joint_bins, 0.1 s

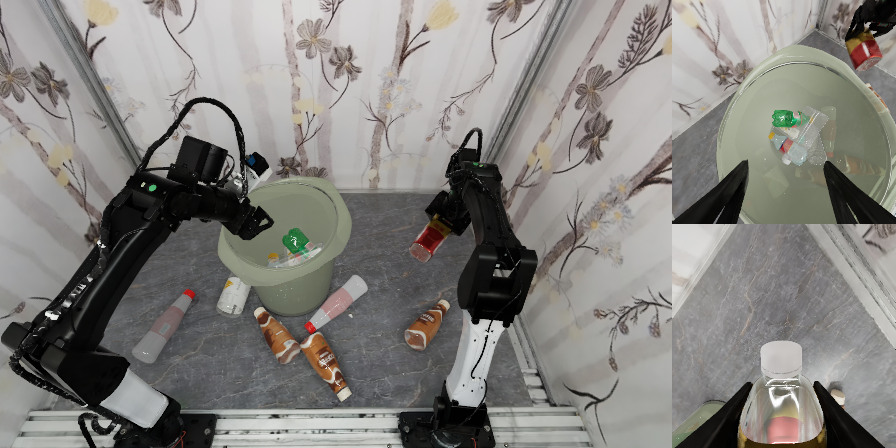R joints -7 120 118 -72 -1 34, 464 -357 166, 27 -2 -96, -63 -76 -16, 58. L joints -23 91 108 -66 13 16, 354 111 331, 50 -44 -74, -69 -72 -4, 74. Camera -128 -40 869, 64 -3 -77, -1 -100 2

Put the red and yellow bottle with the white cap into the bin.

133 118 126 128 121 139 47 137 120 123 120 137 130 254
